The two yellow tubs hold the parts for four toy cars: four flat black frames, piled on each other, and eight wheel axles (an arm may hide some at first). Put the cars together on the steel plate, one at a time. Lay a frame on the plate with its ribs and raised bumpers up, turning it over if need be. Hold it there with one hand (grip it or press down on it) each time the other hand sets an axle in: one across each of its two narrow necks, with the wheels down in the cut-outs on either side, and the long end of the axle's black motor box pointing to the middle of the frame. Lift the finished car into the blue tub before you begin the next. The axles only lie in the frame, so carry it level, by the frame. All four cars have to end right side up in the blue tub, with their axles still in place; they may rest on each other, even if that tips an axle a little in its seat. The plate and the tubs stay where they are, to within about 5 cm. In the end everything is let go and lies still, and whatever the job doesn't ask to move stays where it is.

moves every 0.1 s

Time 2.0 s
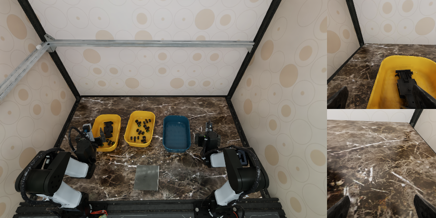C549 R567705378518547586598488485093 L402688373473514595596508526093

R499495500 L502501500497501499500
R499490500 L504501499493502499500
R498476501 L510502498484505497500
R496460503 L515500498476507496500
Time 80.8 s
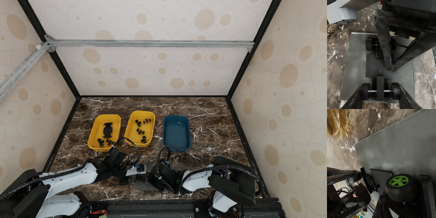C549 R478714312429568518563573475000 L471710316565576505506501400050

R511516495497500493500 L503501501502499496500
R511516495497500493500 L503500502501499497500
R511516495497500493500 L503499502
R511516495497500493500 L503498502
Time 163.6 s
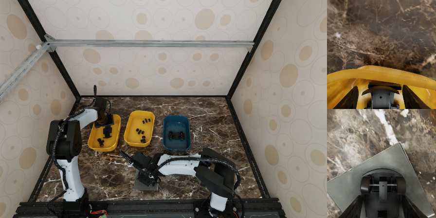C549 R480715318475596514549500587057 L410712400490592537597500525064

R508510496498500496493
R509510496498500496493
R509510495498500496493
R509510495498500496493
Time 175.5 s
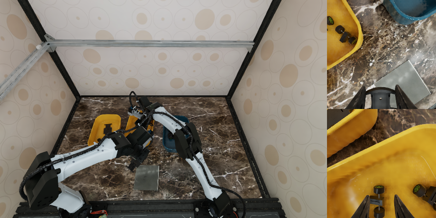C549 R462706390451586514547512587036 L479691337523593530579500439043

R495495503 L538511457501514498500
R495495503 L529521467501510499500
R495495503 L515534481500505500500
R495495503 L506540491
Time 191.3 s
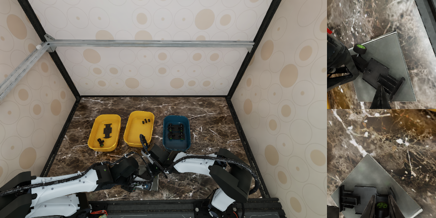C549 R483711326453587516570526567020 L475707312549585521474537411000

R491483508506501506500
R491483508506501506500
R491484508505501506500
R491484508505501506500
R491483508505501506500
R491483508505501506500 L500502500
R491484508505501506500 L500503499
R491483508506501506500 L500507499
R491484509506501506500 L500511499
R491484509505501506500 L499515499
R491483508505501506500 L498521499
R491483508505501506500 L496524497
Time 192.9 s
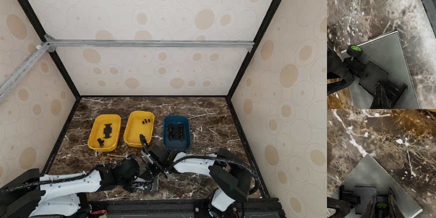C549 R483711326453587516570526567020 L476711313550584521474538411000

R491484508505501506500 L496512497
R491483508505501506500 L493514496499500503500
R491483508505501506500 L492515495498500504500
R491484508505501506500 L489518493498500505500
R491483508505501506500 L487520493497500506500
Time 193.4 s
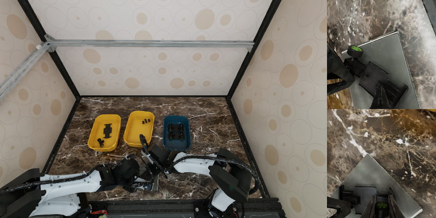C549 R483711326453587516570526567020 L476711313550584522474538411000

R491483509506501506500 L486520492497500507500
R491484509506501506500 L486519493497500507500
R491484508505501506500 L487518493497500506500
R491484508505501506500 L487518494497500506500
R491483508505501506500 L487518493497500506500
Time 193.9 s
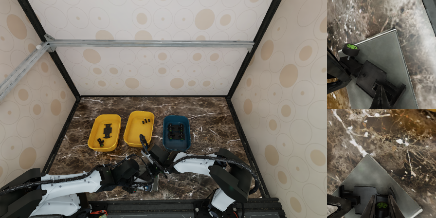C549 R483711326453587516570526567020 L476712312550584521474538411000

R491483509505501506500 L488517493497500506500
R491483509506501506500 L488517493497500506500
R491484509506501506500 L488517493497500506500
R491484509506501506500 L488516493497500506500
R491483508505501506500 L488516493498500506500
R491484508505501506500 L488516493498500506500
R491483508505501506500 L488516494498500505500
R491484508505501506500 L488516495498500505500
R491483508505501506500 L488516495498500505500
R491483509506501506500 L489515494498500505500
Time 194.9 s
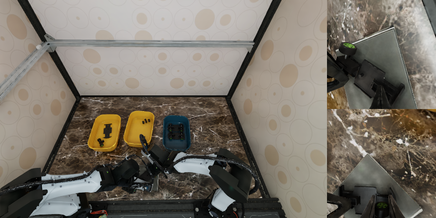C549 R483711326453587516570526567020 L475713312549585521474537411000

R491483509506501506500 L490514494498500505500
R491484508505501506500 L490514494498500505500
R491483508505501506500 L489514495498500505500
R491483508505501506500 L489514495498500505500
R491484508505501506500 L489514495498500505500
R491484508505501506500 L490514494498500505500
R491483509506501506500 L490515494498500505500
R491484509506501506500 L490514494498500505500
R491484508506501506500 L489514495498500505500
R491484508505501506500 L489514495498500505500
R491484508505501506500 L489515495498500505500
R491483508505501506500 L490514494498500505500
R491483508505501506500 L490515494498500505500
R491484508505501506500 L490514494498500505500
R491483509506501506500 L489514495498500505500
R491483509506501506500 L489514495498500505500
R491483508505501506500 L489514495498500505500
R491484508505501506500 L490515494498500505500
R491484508505501506500 L490514494498500505500
R491483508505501506500 L491513495498500505500
R491483508505501506500 L491512496498499504500
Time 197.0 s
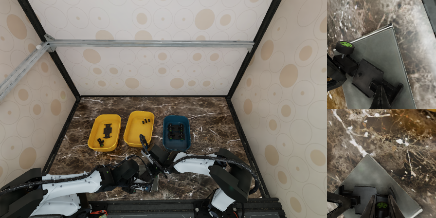C549 R483711326453587516570526567020 L475713312548585520473536411000

R491483509505501506500 L491512496498499504500
R491484509506501506500 L491513496498500504500
R490485509506501506500 L491513496498500505500
R490487509506500507500 L490514495498500505500
R489488509505499507500 L490515494498500505500
R489491509505499507500 L490516494498500505500
R490493509505499507500 L489517495498500505500
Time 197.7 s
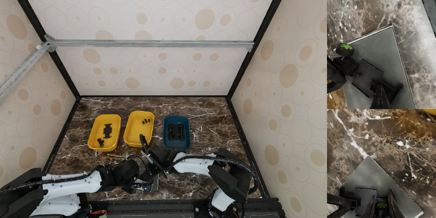C549 R482711326452586517569526567020 L475713312548585521474537411000

R491493508505498507500 L489517495498499505500
R491492508505498507500 L488516495498499506500
R490489508505498507500 L488516494497500506500
R490488508505499507500 L488516495497500506500
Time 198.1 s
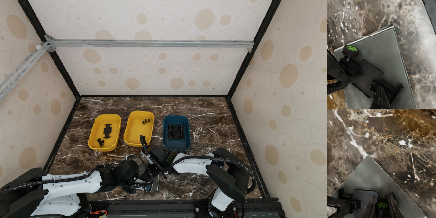C549 R482713326450585516568527568020 L475713312549585521474537411000

R491488508505499506500 L488516494497500506500
R492488508505499506500 L488516493497500506500
R493488508505499505500 L488517493497500506500
R493488508505499505500 L488517493497500506500
R493488507504499505500 L488516494497500506500
R493488507504499505500 L488516494497500506500
R493488507504499505500 L488517493497500506500
R493488508504500505500 L488517493497500506500
R493488508505500505500 L488516494497500506500
R493488508504500505500 L488516494497500506500
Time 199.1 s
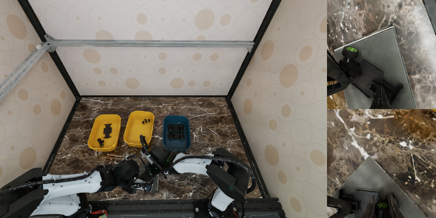C549 R481712326450585516568527568020 L475713312549585521474537411000

R493488507504500505500 L488517493497500506500
R494489507504500505500 L488516493497500506500
R494489507504500505500 L488516493497500506500
R494489507504500505500 L488516494497500506500
R494489507504500505500 L488517494497500506500
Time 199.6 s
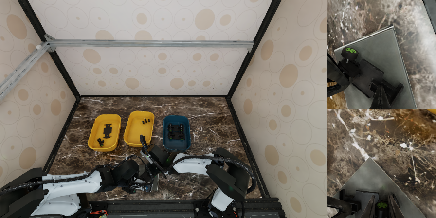C549 R481712326449584517568527568020 L475713312549585521474537411000

R494490506504500504500 L488517493497500506500
R495490505503500504500 L488516493497500506500
R496491504503499503500 L488516493497500506500
R496491504503499503500 L488517493497500506500
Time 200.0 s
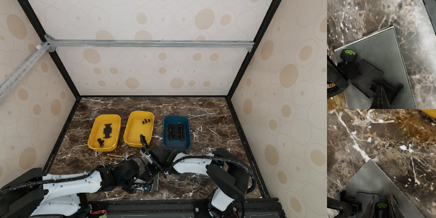C549 R480712327448584517567527569020 L475713312549585521474537411000

R496491504503500503500 L488517494497500506500
R496491504503500503500 L488517494497500506500
R496491504503500503500 L488516493497500506500
R496491504503500503500 L488516493497500506500
R496492504503500503500 L488517493497500506500
R496492505503500503500 L488517493497500506500
R496493506503500503500 L487517493497500506500
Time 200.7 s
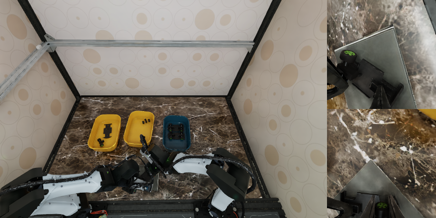C549 R480712327448584518567527569020 L475713312549585521474537411000

R497494506502500503500 L487516493497500506500
R497495507502500503500 L488516493497500506500
R497496507502500502500 L488517493497500506500
R496496505 L487517493497500506500
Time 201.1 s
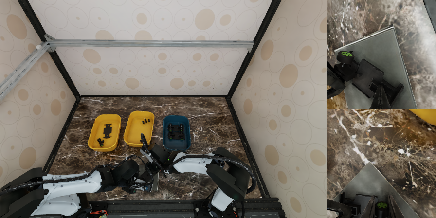C549 R480711328447583518567527569020 L475713312549585521474537411000

R496497504 L487516493497500506500
R496497504 L488517493497500506500
R496497504 L487517493497500506500
R496497504 L488516493497500506500
R496497504 L488517493497500506500
R496497503 L488517493497500506500
R496497503 L487517493497500506500
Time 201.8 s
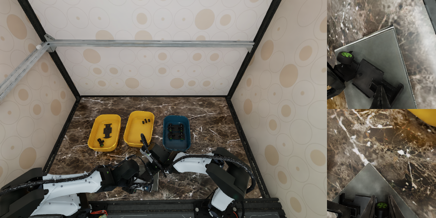C549 R480712329447583519567527569020 L475713312549585521474537411000

R497497502 L487516493497500506500
R497497502 L488516493497500506500
R497496502 L488517493497500506500
R497497502 L487517493497500506500
R497497502 L487516493497500506500
R497497502 L487516493497500506500
R497497502 L488516493497500506500
R497497502 L488517493497500506500
R497497502 L488516493497500506500
R498497502 L487516493497500506500
R498497502 L487517493497500506500
R498497502 L488516493497500506500
R498497502 L488517493497500506500
R498497501 L487517493497500506500
R498498501 L487517493497500506500
R498498501 L488516493497500506500
R498498501 L488516493497500506500
R499498501 L488516493497500506500
R498497501 L487517493497500506500
R499498501 L487517493497500506500
R499498501 L487516493497500506500
